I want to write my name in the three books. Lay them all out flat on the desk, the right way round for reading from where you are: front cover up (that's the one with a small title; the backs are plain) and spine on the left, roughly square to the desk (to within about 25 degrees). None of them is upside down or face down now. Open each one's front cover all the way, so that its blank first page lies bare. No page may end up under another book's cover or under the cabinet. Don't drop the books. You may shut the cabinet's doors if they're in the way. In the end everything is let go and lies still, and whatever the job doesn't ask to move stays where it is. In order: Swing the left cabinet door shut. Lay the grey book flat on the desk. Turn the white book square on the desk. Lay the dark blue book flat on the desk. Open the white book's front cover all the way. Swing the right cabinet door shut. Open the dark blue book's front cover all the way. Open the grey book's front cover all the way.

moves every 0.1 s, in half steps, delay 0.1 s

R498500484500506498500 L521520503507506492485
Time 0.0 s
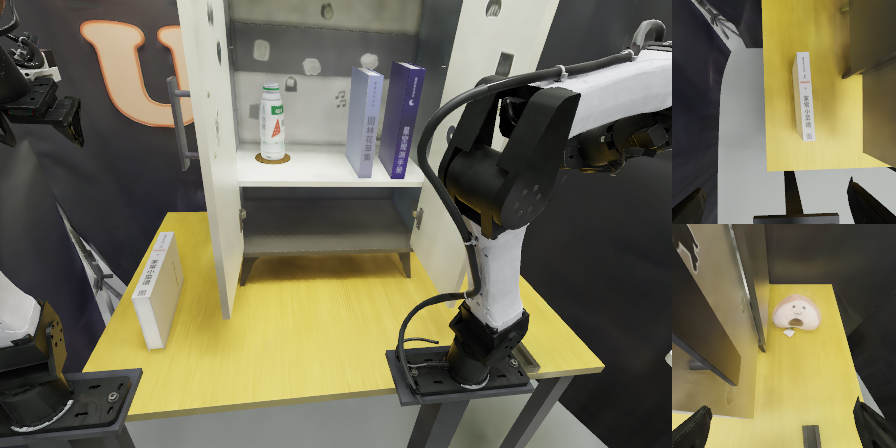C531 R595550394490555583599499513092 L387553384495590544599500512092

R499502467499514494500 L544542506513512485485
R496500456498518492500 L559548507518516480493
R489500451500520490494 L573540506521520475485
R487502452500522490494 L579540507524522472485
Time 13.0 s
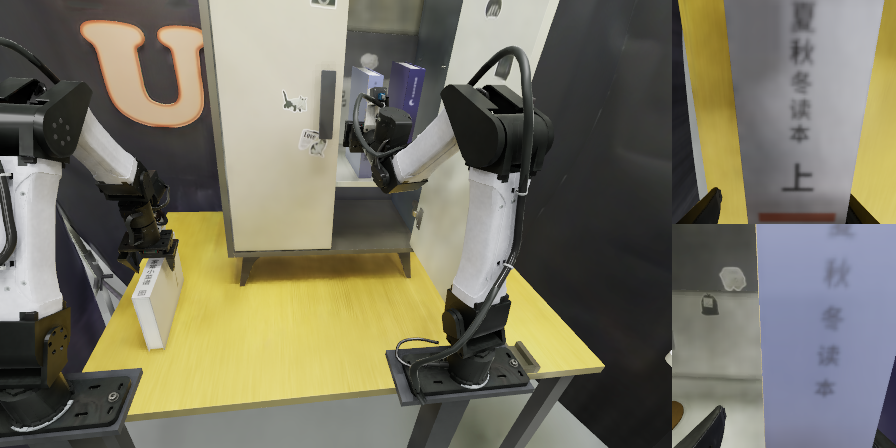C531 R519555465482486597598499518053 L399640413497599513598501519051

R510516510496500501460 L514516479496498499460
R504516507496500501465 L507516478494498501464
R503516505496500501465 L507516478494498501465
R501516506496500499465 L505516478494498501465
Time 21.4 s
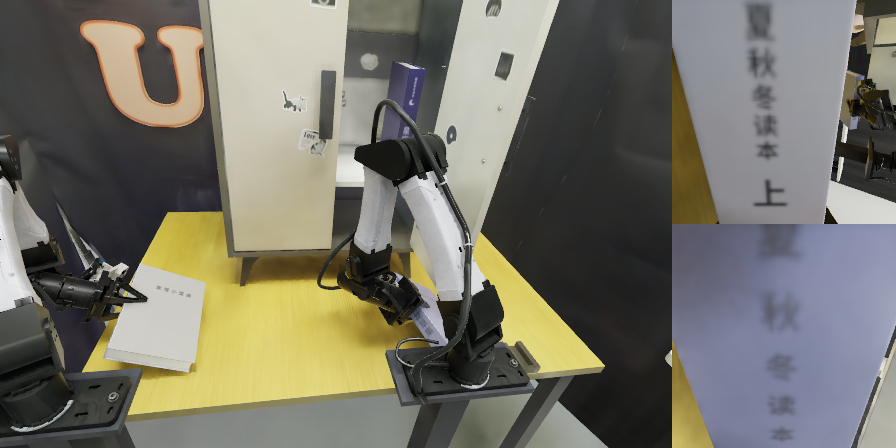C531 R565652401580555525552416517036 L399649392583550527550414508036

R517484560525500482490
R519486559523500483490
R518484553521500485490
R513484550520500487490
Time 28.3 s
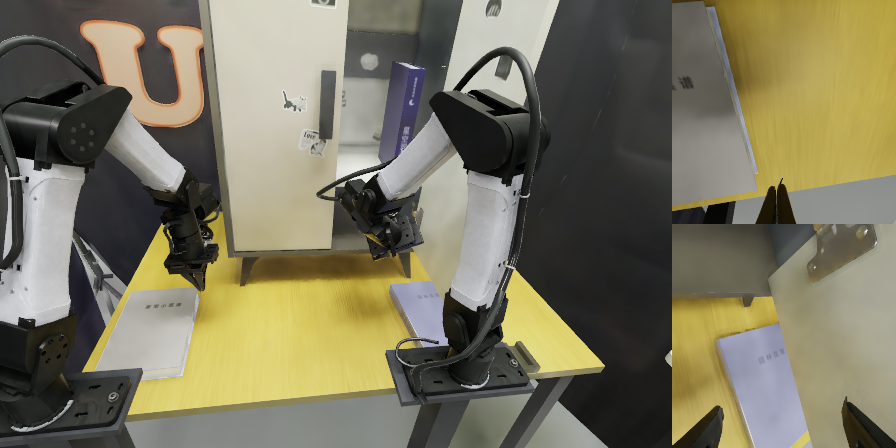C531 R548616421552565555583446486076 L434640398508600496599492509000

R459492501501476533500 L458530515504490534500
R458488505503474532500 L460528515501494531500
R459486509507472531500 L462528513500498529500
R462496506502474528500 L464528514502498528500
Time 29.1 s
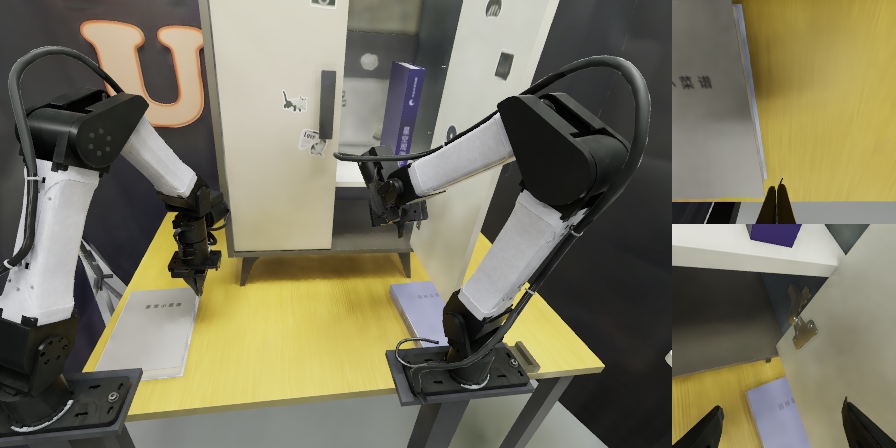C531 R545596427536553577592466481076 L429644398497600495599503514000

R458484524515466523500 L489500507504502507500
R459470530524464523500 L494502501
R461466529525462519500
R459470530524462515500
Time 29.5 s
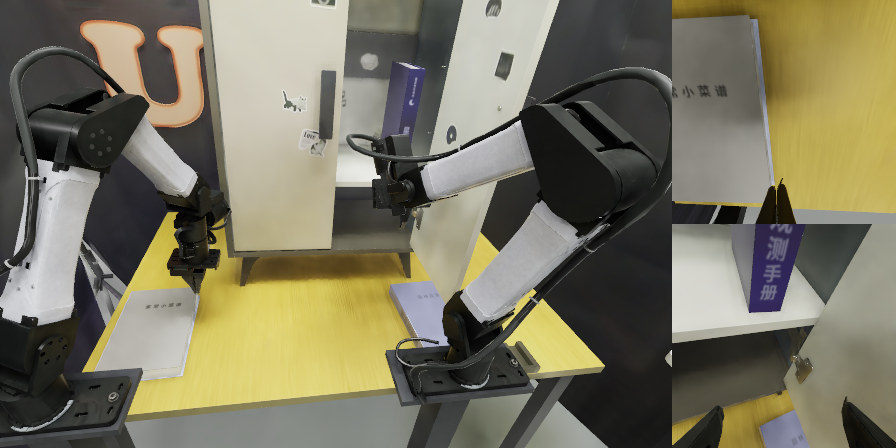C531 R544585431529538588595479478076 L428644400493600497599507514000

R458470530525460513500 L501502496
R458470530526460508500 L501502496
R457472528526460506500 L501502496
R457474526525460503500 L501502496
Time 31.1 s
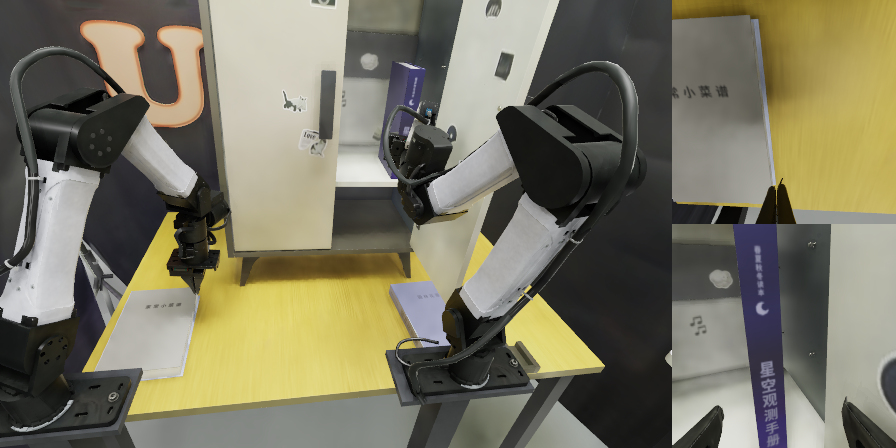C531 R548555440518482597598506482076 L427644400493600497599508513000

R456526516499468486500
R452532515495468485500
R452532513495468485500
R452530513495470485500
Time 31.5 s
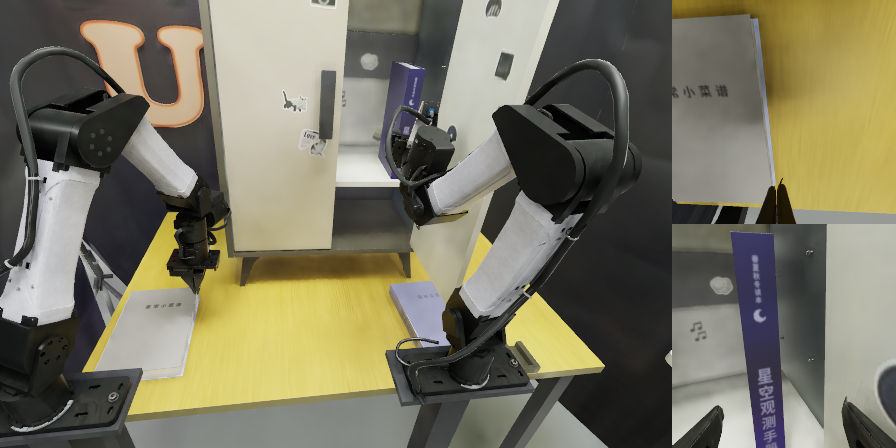C531 R548554440518480596598506483076 L427644400493600497599508513000

R454530512495470485500
R454530512495470485500
R455524510495472489500
R456512506500472490500
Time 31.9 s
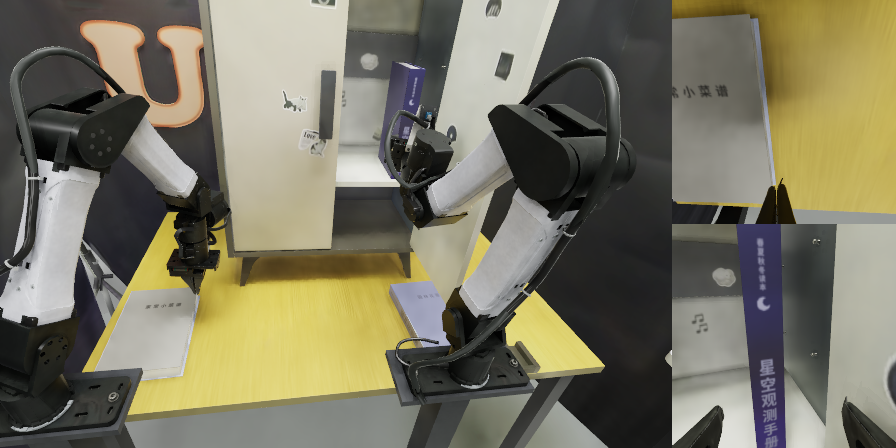C531 R547558441515483597599502486076 L427644400493600497599508513000

R462502502501476494500
R468500503501480496500
R474498502501484496500
R480500502500488498500
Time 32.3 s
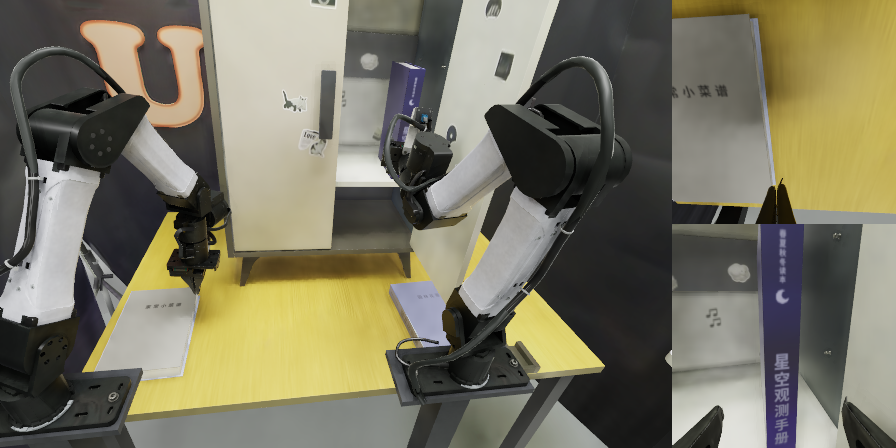C531 R544558441507482598600500493076 L427644400493600497599508513000

R488500501500492498500
R494500501
hold
hold
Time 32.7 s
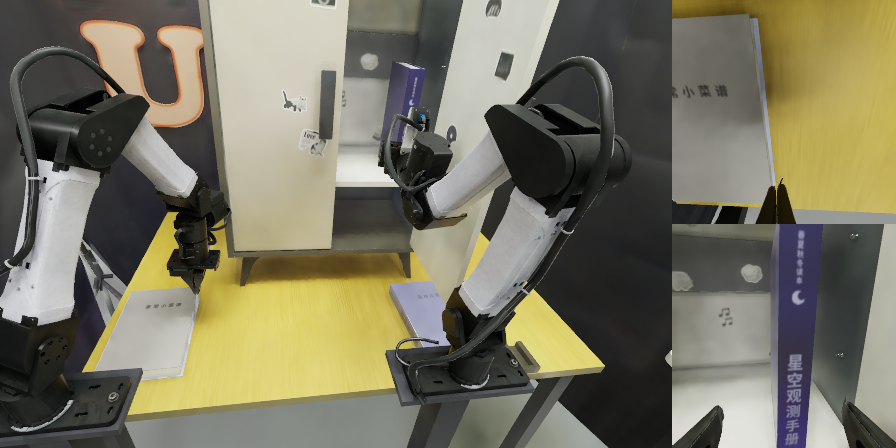C531 R542558441503482598600499497076 L428644400493600497599508513000

hold
hold
hold
hold
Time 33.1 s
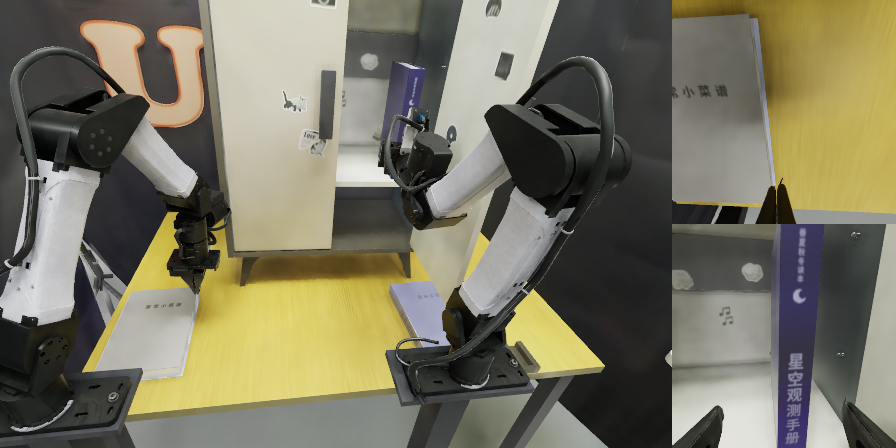C531 R542558442503482598600499497076 L428644400493600497599508513000

R503496530
R503496559500504502500
R501488567
R498478572507502503500
R499472570509502502500
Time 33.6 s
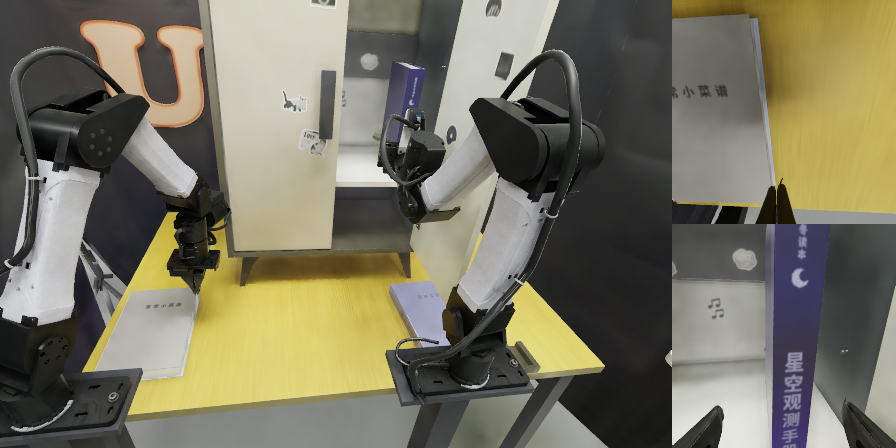C531 R543561450506485599600498494076 L428644400493600497599508513000

R497476558507500503500
R498476548507498503500
R497476544507498503500
R497480544505498503500
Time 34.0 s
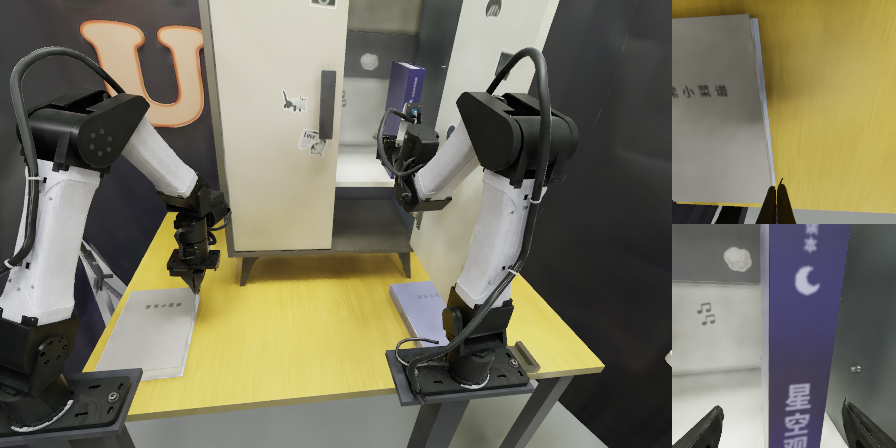C531 R544560459507484598600498492076 L428644400493600497599508513000

R494484530505496503500
R495482526505496503500
R495482524505498505500
R495482526505498505500
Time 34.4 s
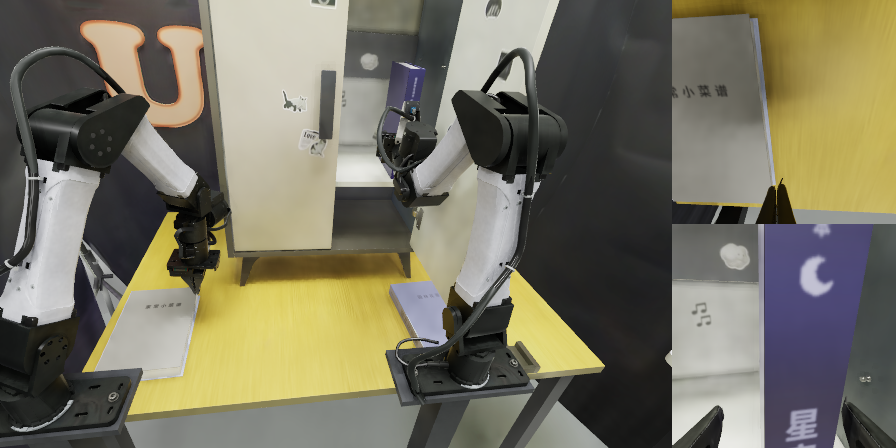C531 R544560463507484599600498493076 L428644400493600497599508513000

R495484526505498505500
R495484526505498503500
R495482526505498503500
R497482521505498503500
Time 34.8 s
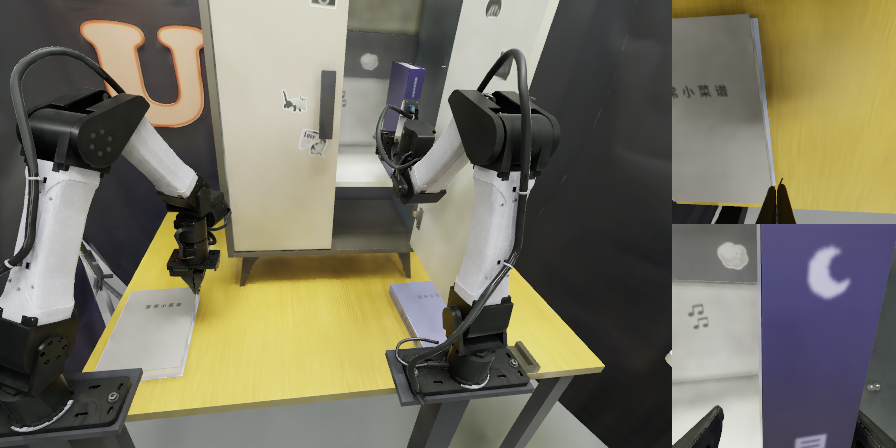C531 R544560466507484599600498492076 L428644400493600497599508513000

R497482515505498503500
R496484511505498503500
R496484509505498503460
R496484509505498503460
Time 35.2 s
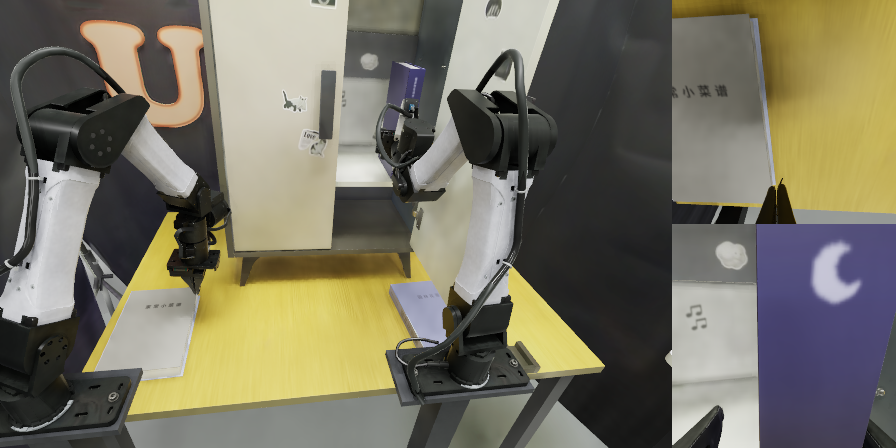C531 R544560467507484598600498492056 L428644400493600497599508513000

R494484510505498503460
R497486507505500503461
R501488504504502501463
R500488500504502501463
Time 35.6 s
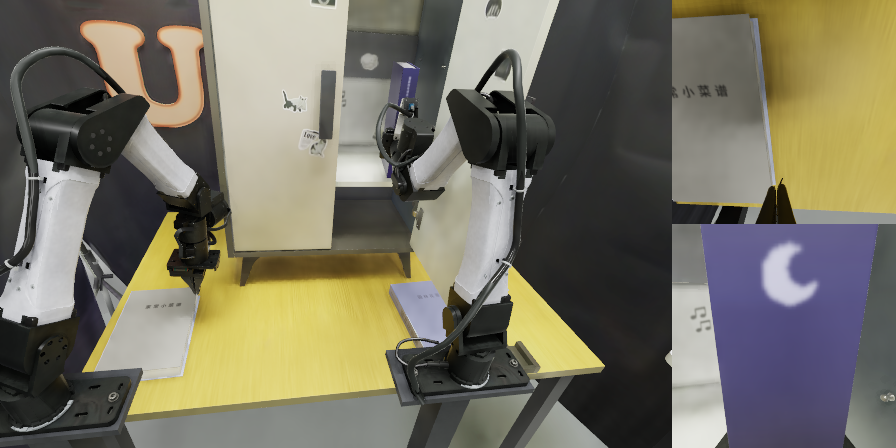C531 R544560468505484599600499495039 L428644400493600497599508513000

R500488500504502501463
R500488500
R500490500
R502490498
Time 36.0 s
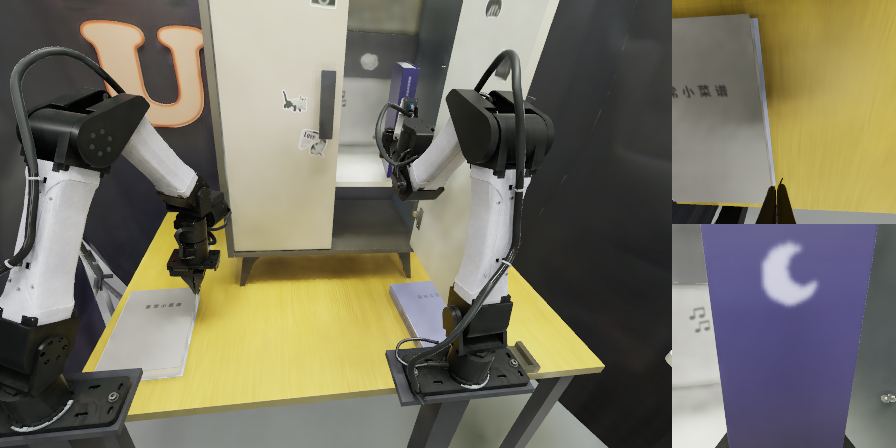C531 R544560469506484598600499494039 L428644400493600497599508513000

R502490498
R502490498
R502490498
R502490498
R502490498
R500490498
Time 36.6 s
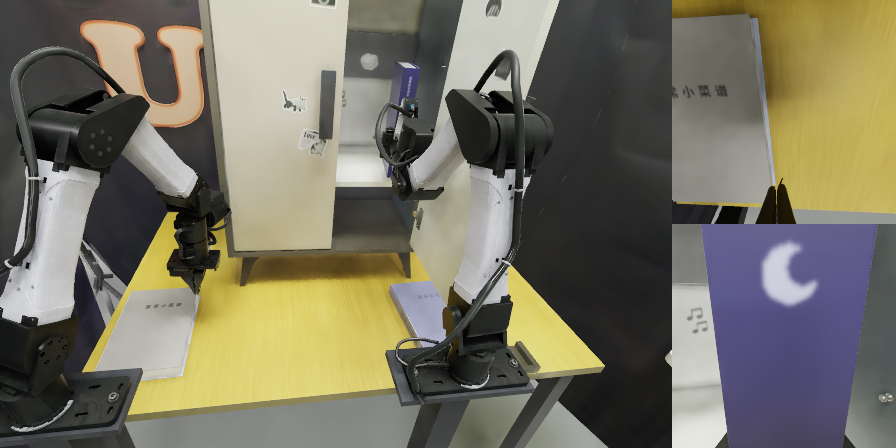C531 R544560469507483598600499493039 L428644400493600497599508513000

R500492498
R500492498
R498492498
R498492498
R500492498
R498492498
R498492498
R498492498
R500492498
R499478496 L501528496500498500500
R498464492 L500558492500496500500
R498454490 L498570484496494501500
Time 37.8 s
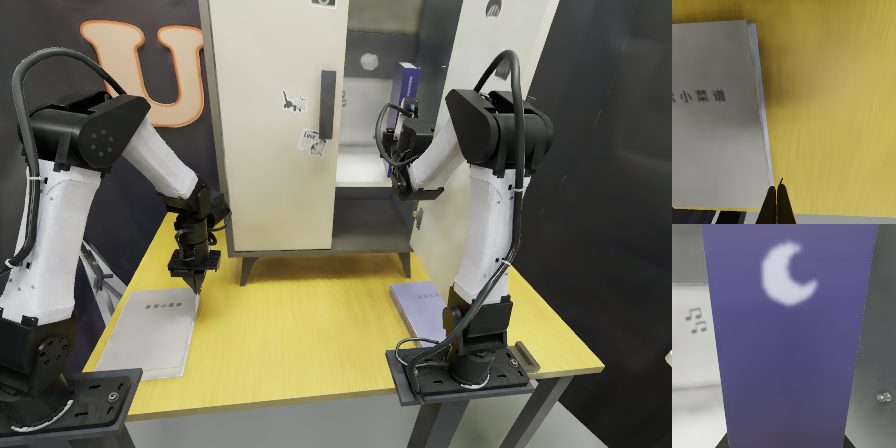C531 R544559469507484598600499493039 L428648401493600499599507513000

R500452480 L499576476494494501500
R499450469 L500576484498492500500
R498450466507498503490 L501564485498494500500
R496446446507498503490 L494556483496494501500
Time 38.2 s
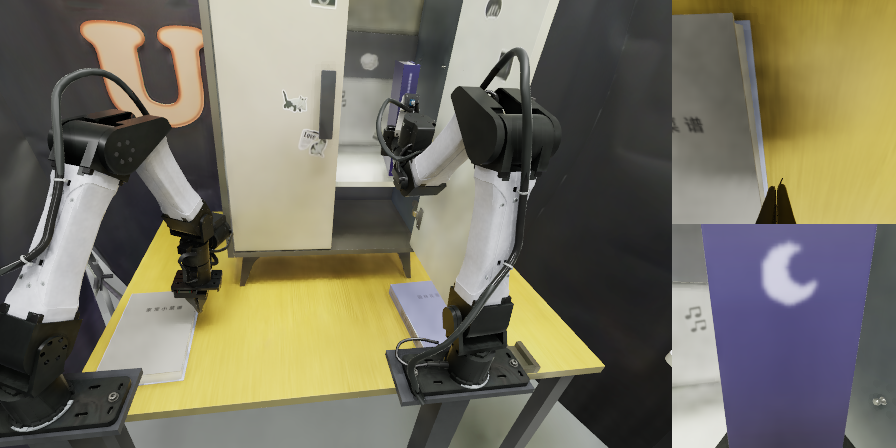C531 R545556468507485599600498492039 L428661398493600497598507516000

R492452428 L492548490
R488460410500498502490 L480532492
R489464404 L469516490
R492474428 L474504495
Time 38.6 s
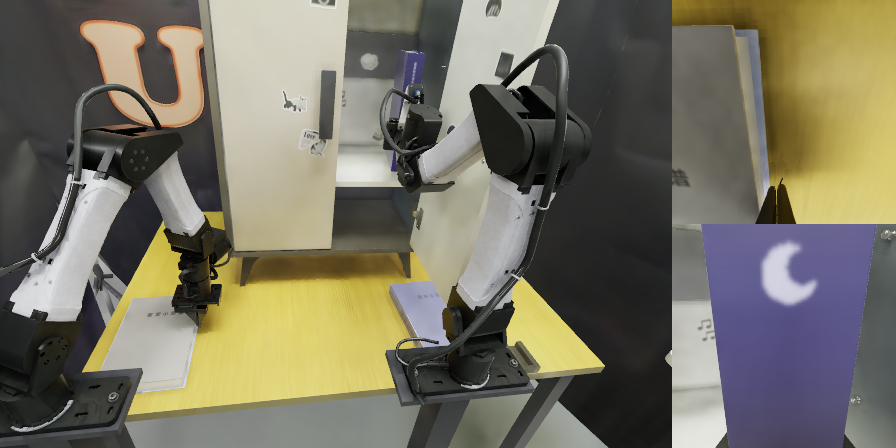C531 R543550456506485599600498493039 L427668395493600497598507517000

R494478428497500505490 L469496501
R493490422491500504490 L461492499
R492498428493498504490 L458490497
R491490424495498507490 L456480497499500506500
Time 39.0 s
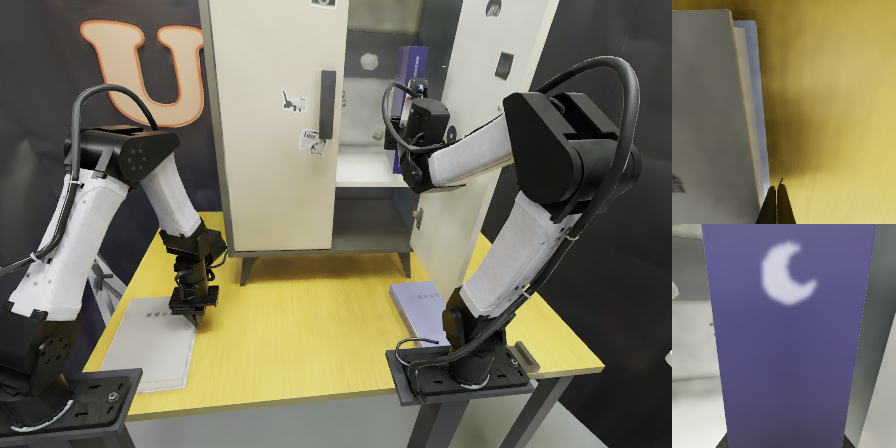C531 R542548446506489599600498494039 L426668395497600496598504517000

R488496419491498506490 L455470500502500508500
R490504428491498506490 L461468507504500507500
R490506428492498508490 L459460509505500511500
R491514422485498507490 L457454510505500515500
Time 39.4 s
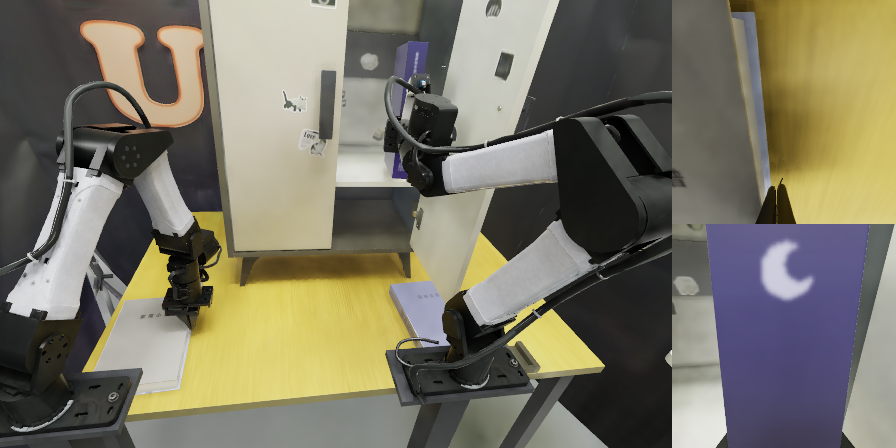C531 R539546436504493600600497496038 L423667393497600495598504518000

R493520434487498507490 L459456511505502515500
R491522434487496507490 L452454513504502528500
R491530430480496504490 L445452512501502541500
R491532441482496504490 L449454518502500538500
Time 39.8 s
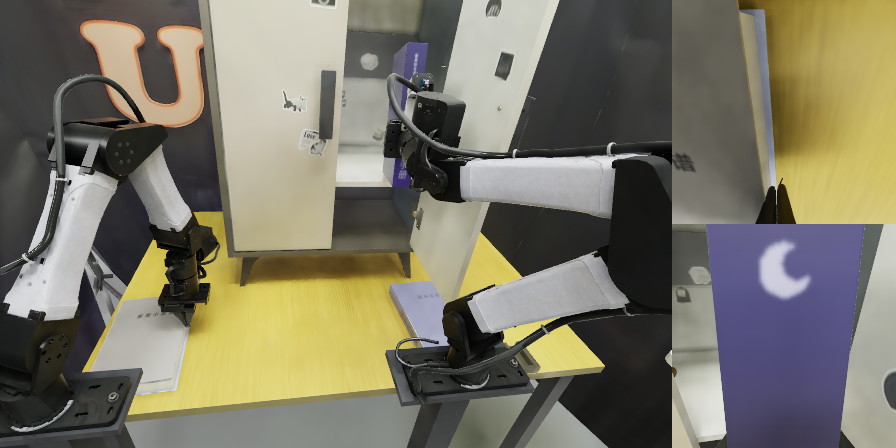C531 R537549423501504600600496500038 L420663390490599490598512516000

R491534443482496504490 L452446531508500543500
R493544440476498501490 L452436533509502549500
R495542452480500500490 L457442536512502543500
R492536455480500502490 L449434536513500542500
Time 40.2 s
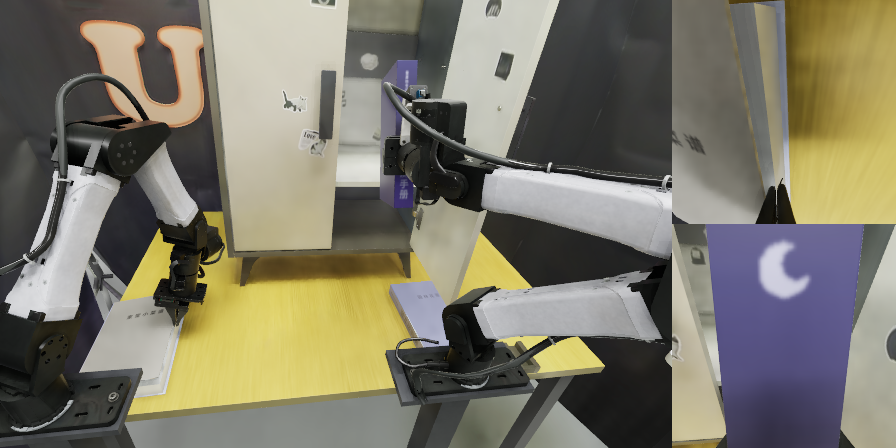C531 R534555414496516599600492505038 L417659389475596486595527513000

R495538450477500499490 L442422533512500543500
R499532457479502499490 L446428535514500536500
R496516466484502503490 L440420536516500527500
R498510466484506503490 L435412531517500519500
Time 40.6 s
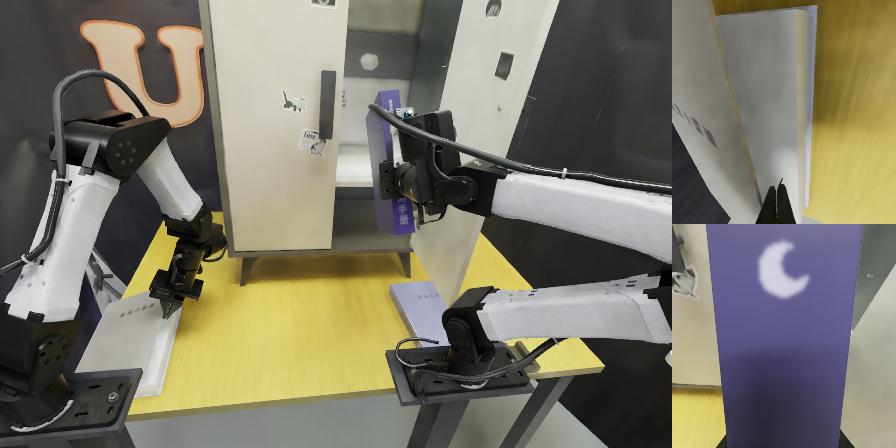C531 R531566405492533594598487514038 L411653389461591485590541512000

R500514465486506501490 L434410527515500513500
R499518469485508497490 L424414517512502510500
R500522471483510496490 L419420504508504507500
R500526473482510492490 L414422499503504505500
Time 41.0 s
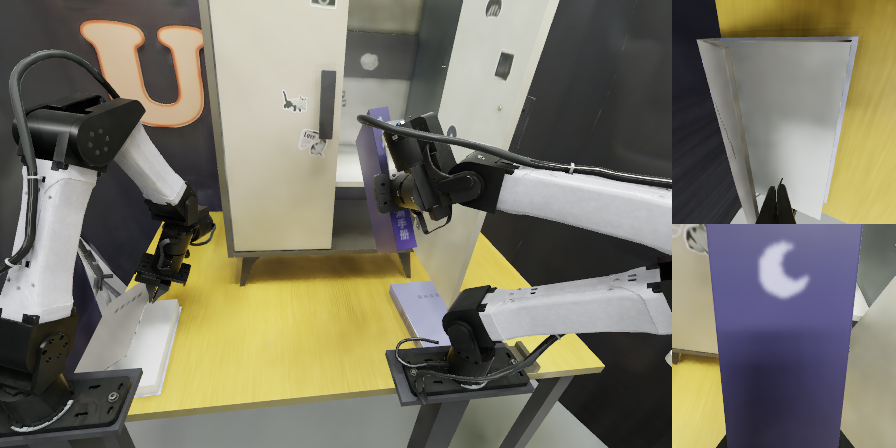C531 R529572398490547588596483520038 L402642391459591488589542516000

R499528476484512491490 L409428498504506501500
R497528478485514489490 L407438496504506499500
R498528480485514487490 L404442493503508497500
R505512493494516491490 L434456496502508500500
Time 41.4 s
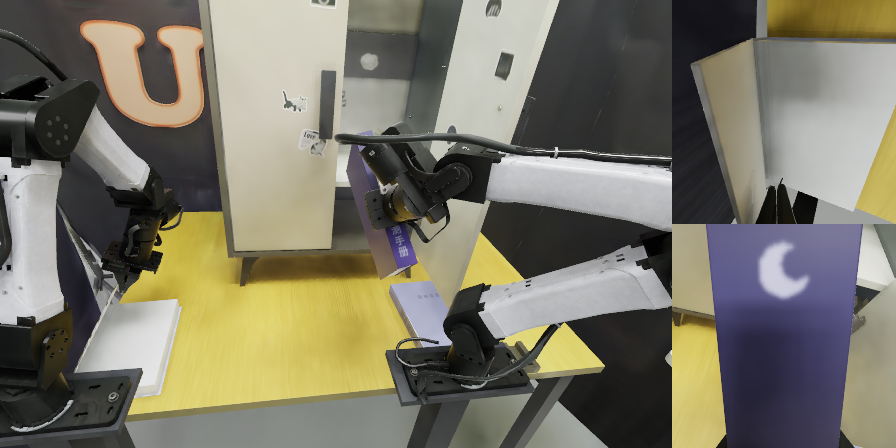C531 R526581392493561579594478526038 L389634389462592488590540518000

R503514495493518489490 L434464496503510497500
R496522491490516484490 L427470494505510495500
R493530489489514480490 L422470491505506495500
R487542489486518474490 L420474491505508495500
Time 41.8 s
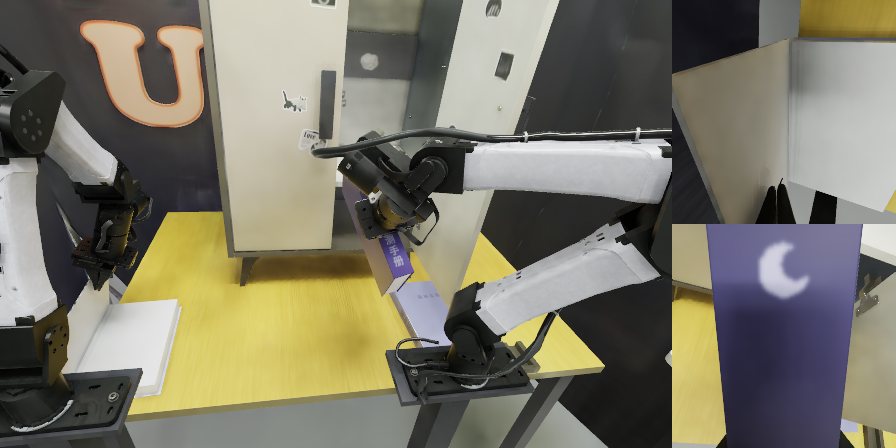C531 R524585390498568573593475526038 L380633387464592488591538518000

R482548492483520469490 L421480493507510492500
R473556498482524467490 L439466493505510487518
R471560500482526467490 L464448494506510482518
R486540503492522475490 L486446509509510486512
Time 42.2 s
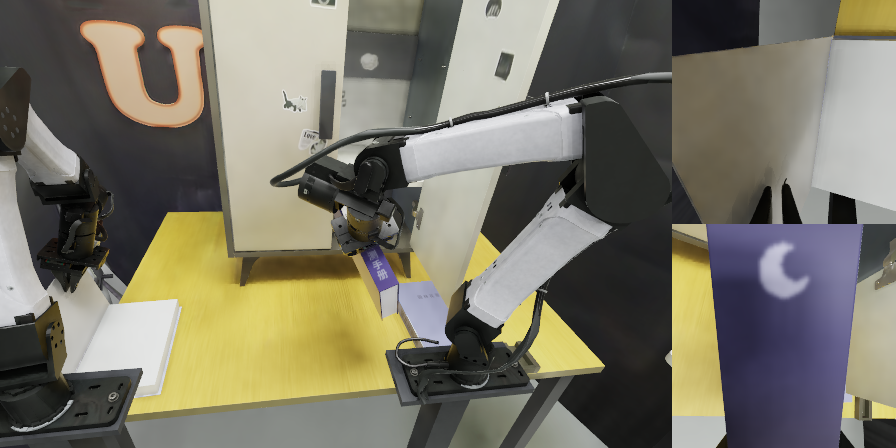C531 R516597387516580558590464526038 L369631382470595487593532517017

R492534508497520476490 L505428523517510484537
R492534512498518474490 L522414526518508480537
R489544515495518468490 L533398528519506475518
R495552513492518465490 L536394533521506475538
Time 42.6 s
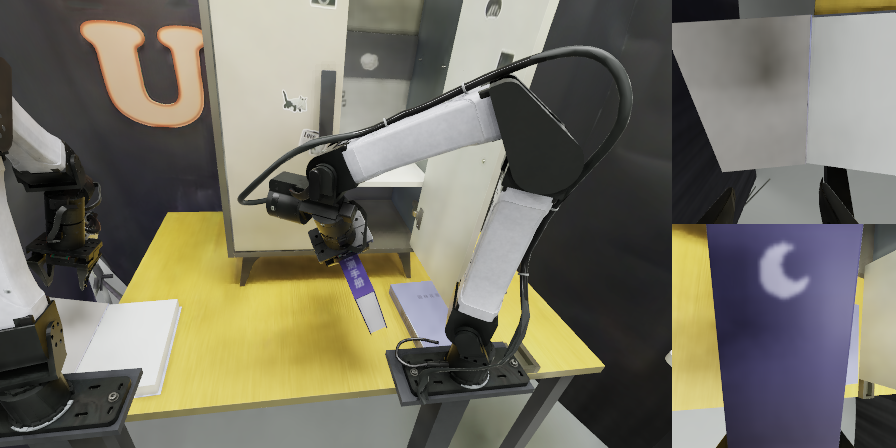C531 R510604387524583551589461522038 L372625381480597487597522514054

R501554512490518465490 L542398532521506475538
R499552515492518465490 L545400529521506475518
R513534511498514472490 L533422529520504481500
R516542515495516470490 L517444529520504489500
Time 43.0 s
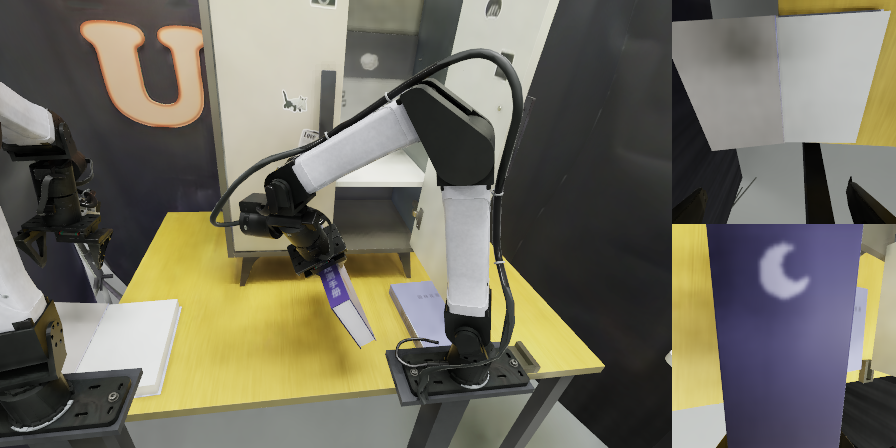C531 R504614388535584541586454521038 L378613382493599490599508515091

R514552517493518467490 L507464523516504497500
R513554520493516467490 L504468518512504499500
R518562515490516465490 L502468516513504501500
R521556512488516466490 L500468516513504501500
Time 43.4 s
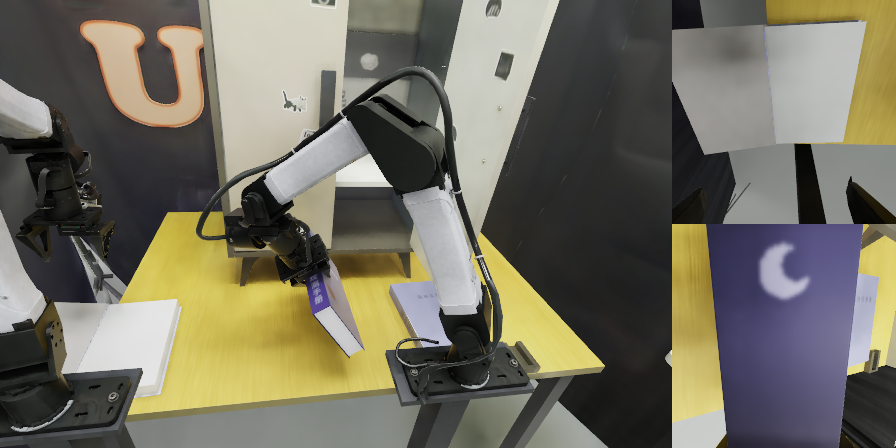C531 R499623390543584532584449519038 L380611384497600493599504515091

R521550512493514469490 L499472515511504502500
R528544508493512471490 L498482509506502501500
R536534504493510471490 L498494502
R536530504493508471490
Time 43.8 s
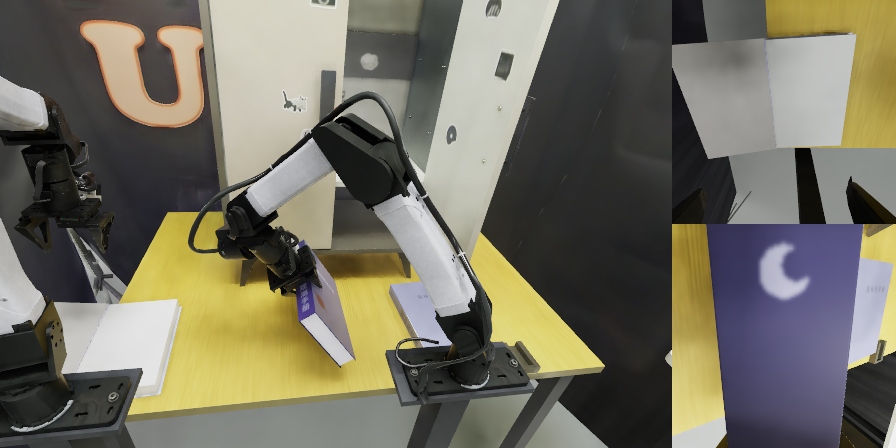C531 R494632392550584523583446517038 L380607385497600498599504514091

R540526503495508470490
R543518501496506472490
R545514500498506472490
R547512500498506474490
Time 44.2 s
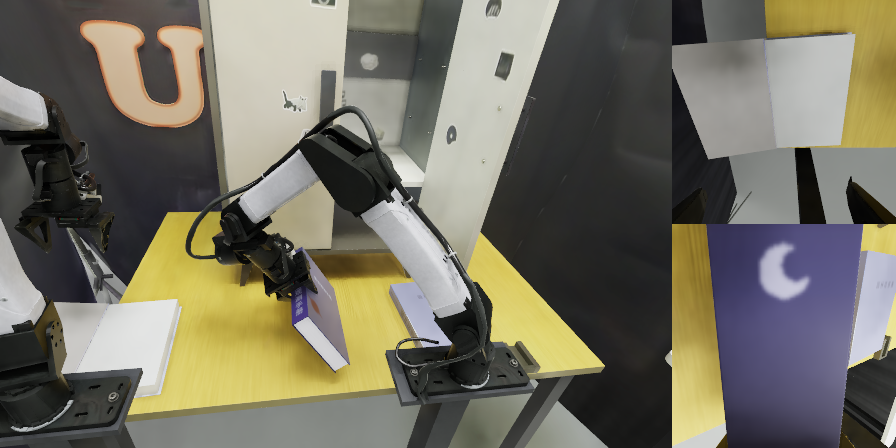C531 R493636392552583519582445517038 L380607386497600498599504513091

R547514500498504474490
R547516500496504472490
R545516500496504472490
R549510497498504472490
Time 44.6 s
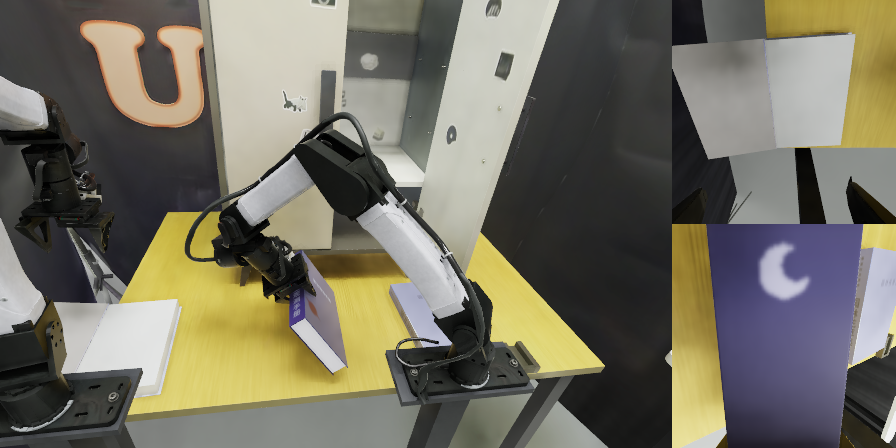C531 R491639393553583517582445516038 L380607386497600498599504513091

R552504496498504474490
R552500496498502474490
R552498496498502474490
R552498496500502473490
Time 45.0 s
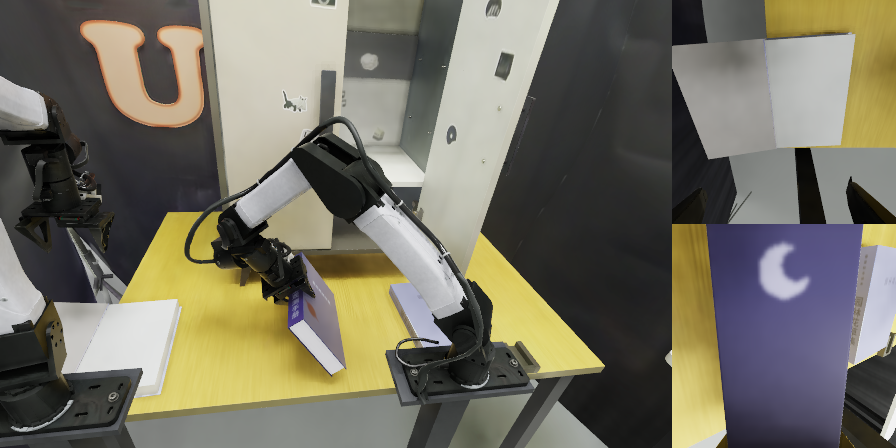C531 R491640393553583517582445516038 L380607386497600498599504513091

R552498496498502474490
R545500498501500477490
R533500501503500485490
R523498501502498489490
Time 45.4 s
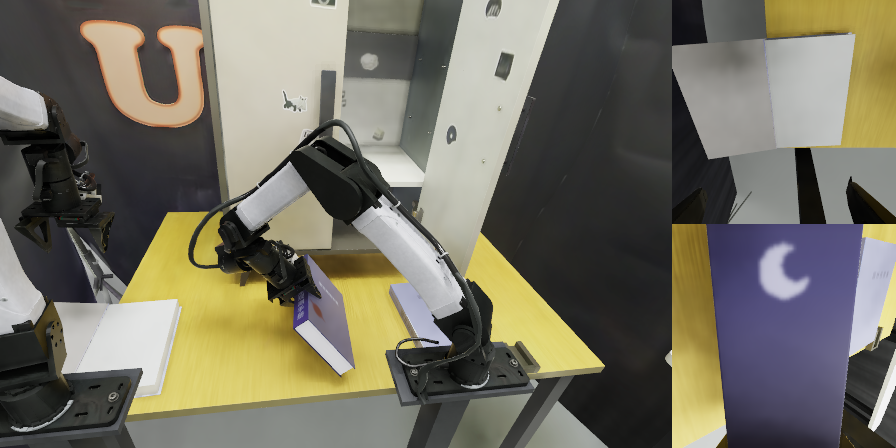C531 R496640393560579516577439515038 L380607386497600498599504513091

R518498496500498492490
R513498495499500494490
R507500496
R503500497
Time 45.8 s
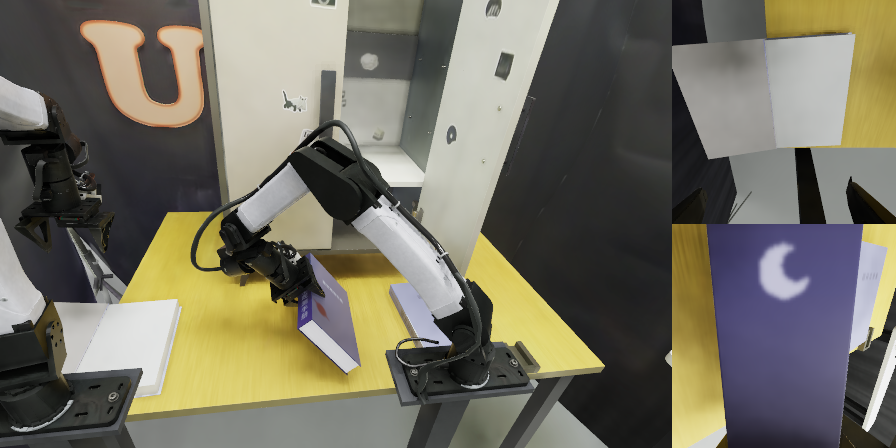C531 R498639393562577516575436515038 L380607386497600498599504513091

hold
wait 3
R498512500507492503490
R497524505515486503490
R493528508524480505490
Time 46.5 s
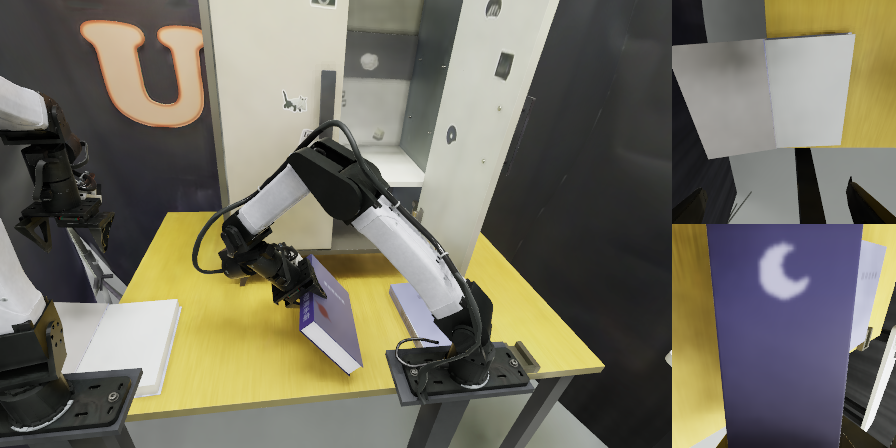C531 R499641393562576518575435515038 L380607386497600498599504513091

R488524511528474506490
R474518504520480506514
R461512499509486504514
R452512498505492503526
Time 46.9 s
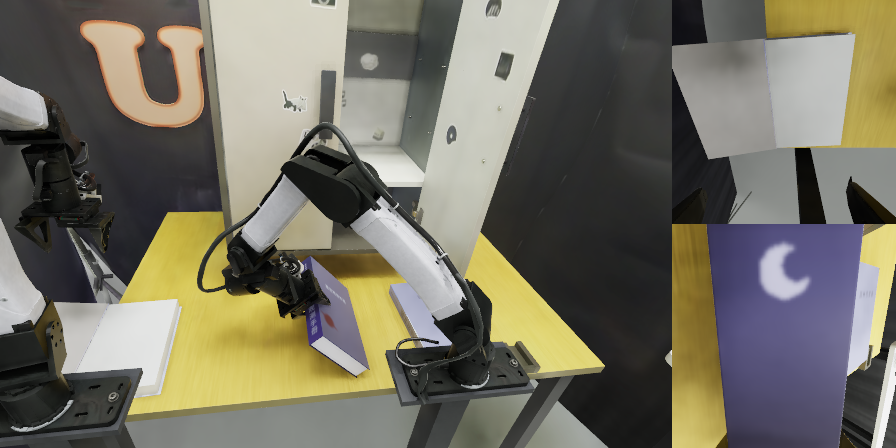C531 R500646394561572533572432513051 L380607386497600498599504513091

R450524495501494504515
R455534490501498504521
R459536489499498504514
R461538488499500504520
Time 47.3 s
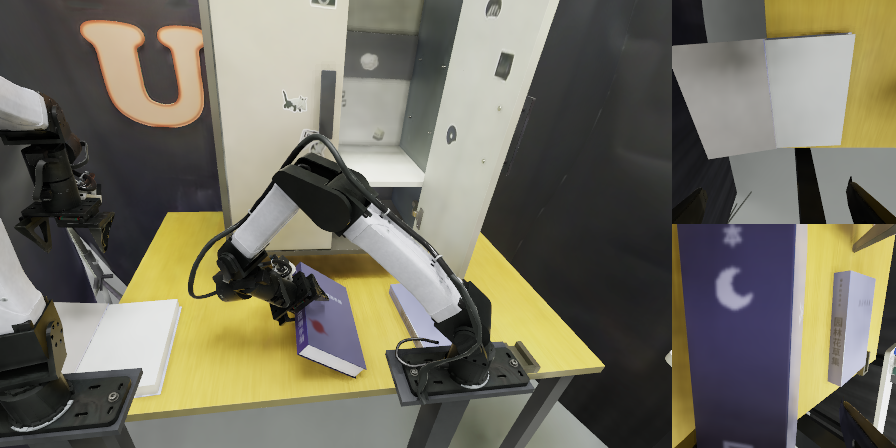C531 R496648395562570535570430514079 L380607386497600498599504513091

R462538488498500502514
R460546486498500502507
R456550485
R458556485499500504500
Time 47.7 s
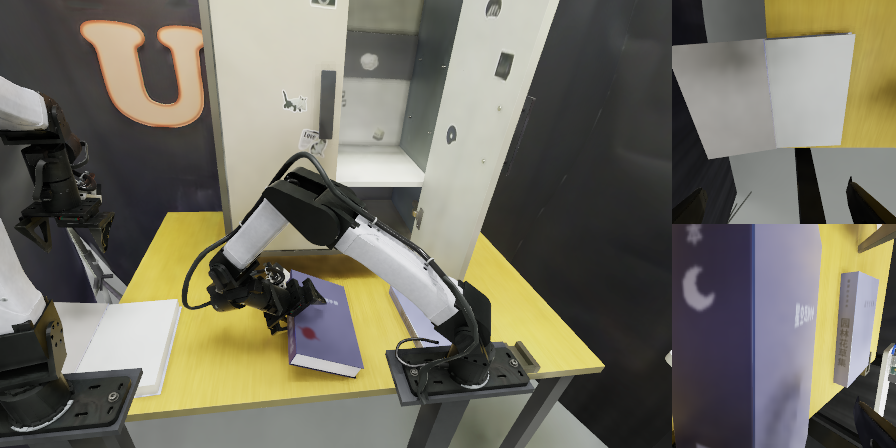C531 R494653394564568536568428514092 L380607386497600498599504513091

R460556486499500504500
R447542483498500511500
R434526480496500517500
R421514477495500526500
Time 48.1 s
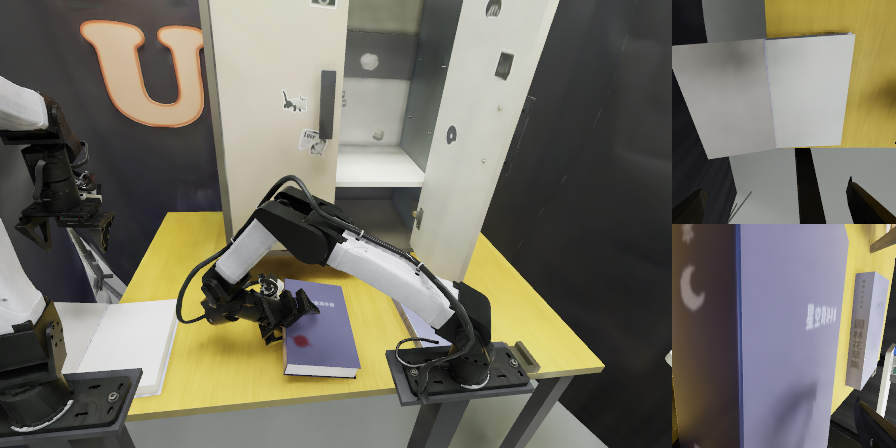C531 R490660394565567536567427514092 L380607386497600498599504513091

R414514474494502528500
R433490468486502528500
R451470462480502529500
R474442457472500529500
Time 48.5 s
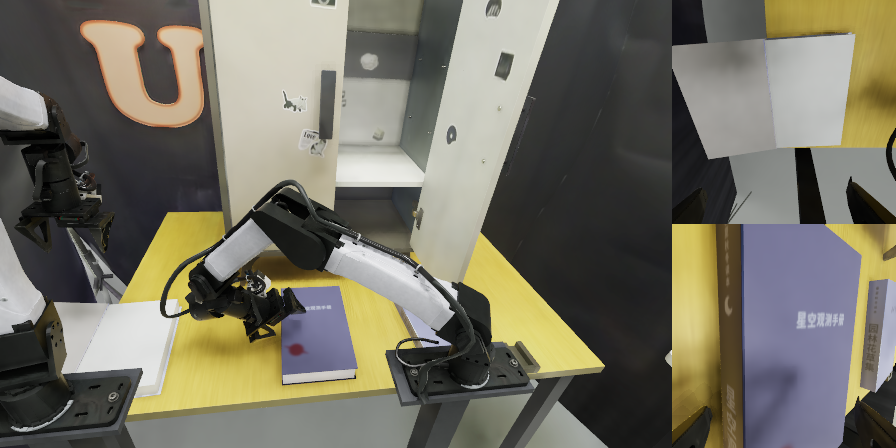C531 R483659393560572536572433514092 L380607386497600498599504513091

R474410459469498536500
R487392462466496538500
R504394462464494539500
R533400462459494538487
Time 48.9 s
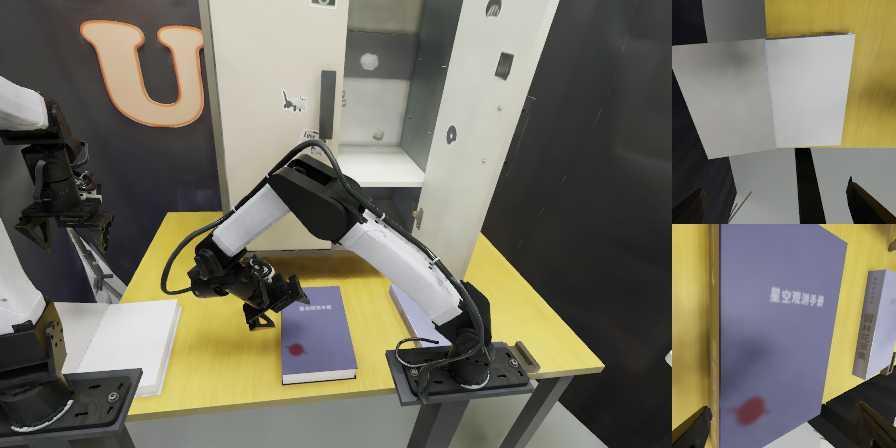C531 R485642388549582529580444522092 L380607386497600498599504513091

R547406465457492538487
R555410463458488542480
R557412461459484546486
R563418459461480548481
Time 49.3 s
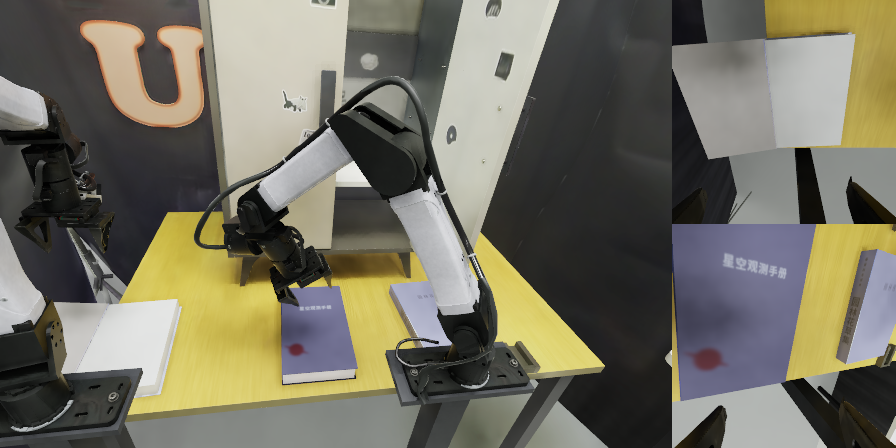C531 R500625385537591517586459531067 L380607386497600498599504513091

R565424459466478549487
R553440464472478547480
R542452466477478544486
R534460468481476543494
